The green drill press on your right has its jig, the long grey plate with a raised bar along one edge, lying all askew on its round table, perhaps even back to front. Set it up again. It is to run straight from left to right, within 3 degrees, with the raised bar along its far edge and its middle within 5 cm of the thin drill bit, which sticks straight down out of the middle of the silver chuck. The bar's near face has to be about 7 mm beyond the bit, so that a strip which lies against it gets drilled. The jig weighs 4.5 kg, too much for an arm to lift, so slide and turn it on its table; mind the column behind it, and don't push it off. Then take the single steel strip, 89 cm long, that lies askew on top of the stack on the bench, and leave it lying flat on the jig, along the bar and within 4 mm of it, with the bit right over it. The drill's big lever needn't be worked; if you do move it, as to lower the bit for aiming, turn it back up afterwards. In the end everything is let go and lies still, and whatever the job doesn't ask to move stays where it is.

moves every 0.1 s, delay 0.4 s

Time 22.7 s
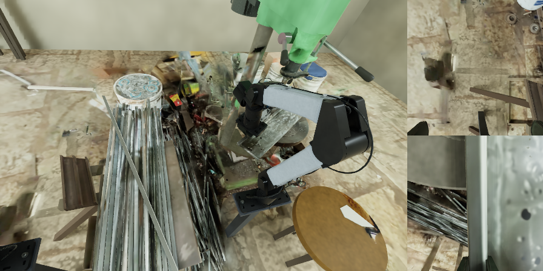C548 R566639377526595517568494427015 L353588330488589544596498529092

R489499525505510502490
R489498525505510502490
R489499525505510501490
R489499526505510501490
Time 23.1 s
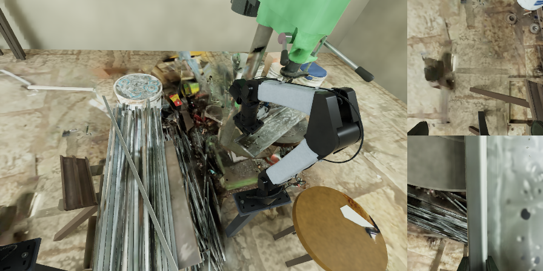C548 R564639380528595515563493423015 L353588330488589544596498529092

R490499526505510501490
R490498526505510502490
R490498527506510502490
R490498528506510501490
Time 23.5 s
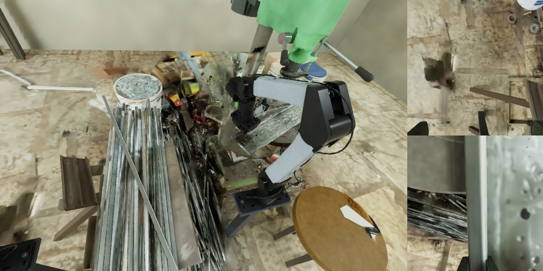C548 R562639382529595512558492419015 L353588330488589544596498529092

R491499528506510501490
R491499528506510501490
R492499528506510501490
R492499528506510501490
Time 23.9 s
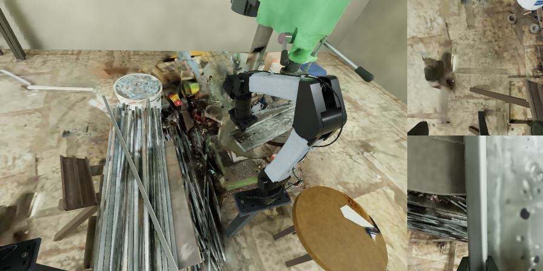C548 R560639386530595509551492415015 L353588330488589544596498529092

R493499527507509501490
R493499527507507502490
R493499528507506502490
R492499530508505502490
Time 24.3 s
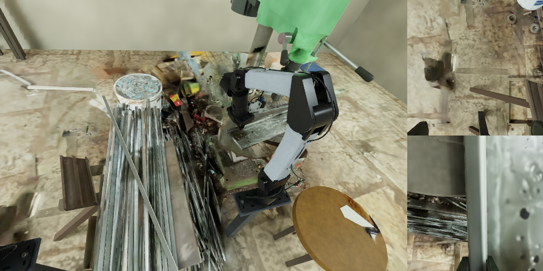C548 R559639388532595506546490412015 L353588330488589544596498529092

R491498530508505502490
R492498529508504502490
R493498527508503502490
R494498525508503502490
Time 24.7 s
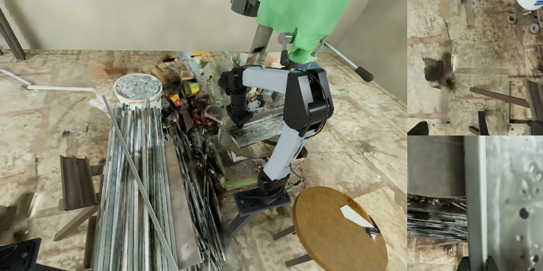C548 R558639390533594505543490410016 L353588330488589544596498529092

R494498525508502502490
R495498524508502502490
R495498524508502502490
R495498521507501502490
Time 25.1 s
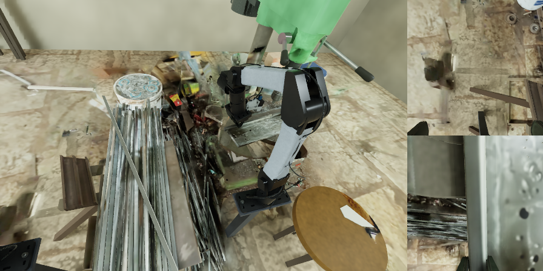C548 R558639391533594504541490409015 L353588330488589544596498529092

R496498520506501502490
R496498519506501501490
R497498518506500501490
R497498517506500501490
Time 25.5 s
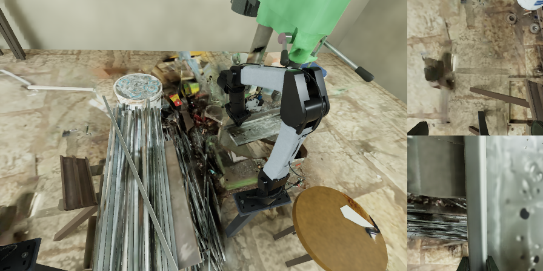C548 R557639392532595505540491409015 L353588330488589544596498529092

R498498515505500501490
R499498514504500501490
R499499513504500500490
R499499512504500500490
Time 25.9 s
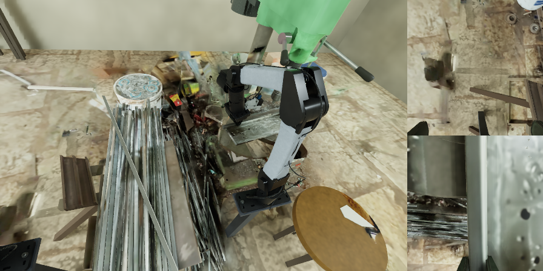C548 R557639393532595506540493408015 L353588330488589544596498529092

R499499512504499500490
R499499512504499500490
R499499512504499500490
R499499512504499500490
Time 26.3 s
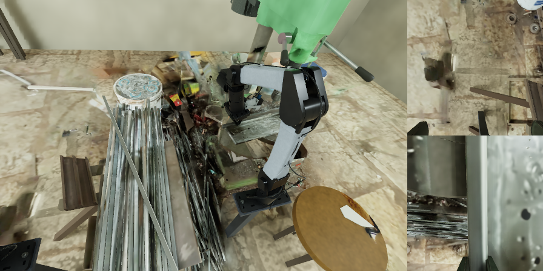C548 R556639394531595507539494408015 L353588330488589544596498529092

R499499512504499500490
R499499512504499500490
R499499512504499500490
R499499512504499500490
R499499513504500500490
R499499513504500500490
R499499514504501500490
R499499515503502500490
R499499516503502500490
R499499516503503500490
R500500515503503500490
R500499516503504499490
R500499517503504499490
R500499519503505499490
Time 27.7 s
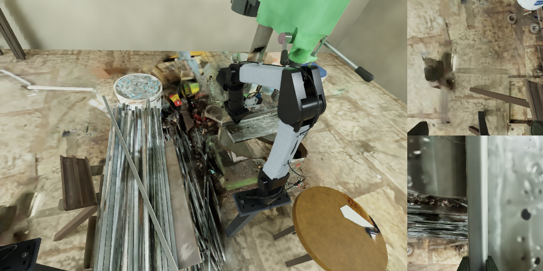C548 R556639396531595506537494407015 L353588330488589544596498529092

R500499520503505499490
R500499521503505499490
R501499517503504499490
R502499516502503499490
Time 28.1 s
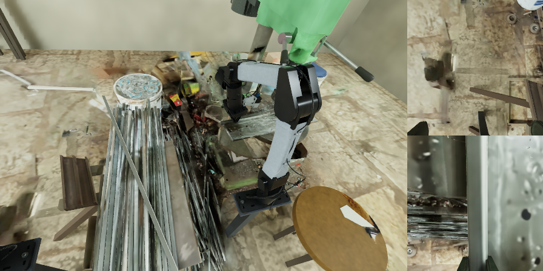C548 R555639399531595505534494406015 L353588330488589544596498529092

R502499515502503499490
R503499514502502499490
R503499514502502499490
R502500514502502499490
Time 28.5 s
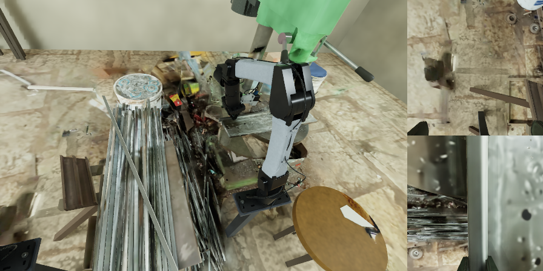C548 R553639402531595505531495405015 L353588330488589544596498529092

R503500514502502499490
R503500512
R503500511
R503500511
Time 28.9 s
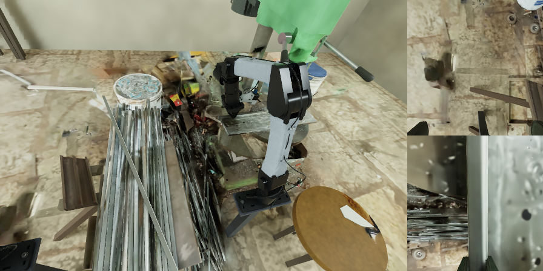C548 R553639405531595504528495404015 L353588330488589544596498529092

R503500510
R503500509
R503500509
R503500509
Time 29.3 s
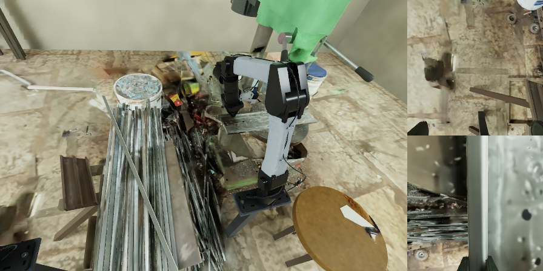C548 R553639406531595504527495404015 L353588330488589544596498529092

R504500509
R503500508
R504500508
R504500508
R503500508
R503500508
R504500508
R503500508
R503500508
R503500509
R503500510
R502500511
R502500511
R502500511502498498490
R502500511502498498490
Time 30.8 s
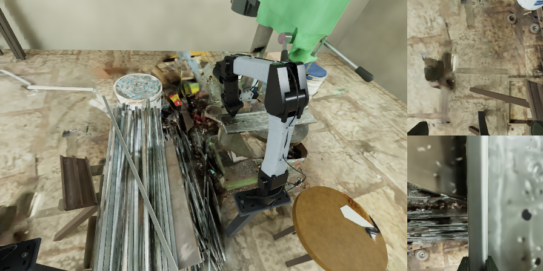C548 R553639406531595504526495404015 L353588330488589544596498529092

R502500511502498498490
R502500510502498498490
R502500510502498498490
R502500509502498498490
